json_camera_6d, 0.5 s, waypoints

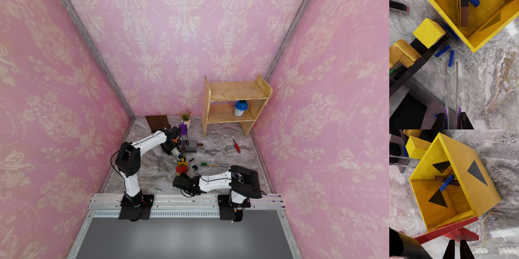R -88 322 808, -40 4 91, 66 71 26, 7. L -163 181 891, 4 65 76, -65 59 -47, 17. Camera 898, 0 -62 -79
{"right": {"position": [-0.088, 0.322, 0.808], "rotation": [0.634, -0.708, 0.310, 0.660, 0.705, 0.258], "gripper": 0.007}, "left": {"position": [-0.163, 0.181, 0.891], "rotation": [0.755, 0.477, -0.451, -0.655, 0.588, -0.474], "gripper": 0.017}}

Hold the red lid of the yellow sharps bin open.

{"right": {"position": [-0.088, 0.322, 0.808], "rotation": [0.635, -0.707, 0.311, 0.660, 0.706, 0.259], "gripper": 0.006}, "left": {"position": [-0.163, 0.180, 0.891], "rotation": [0.755, 0.477, -0.451, -0.655, 0.588, -0.474], "gripper": 0.017}}
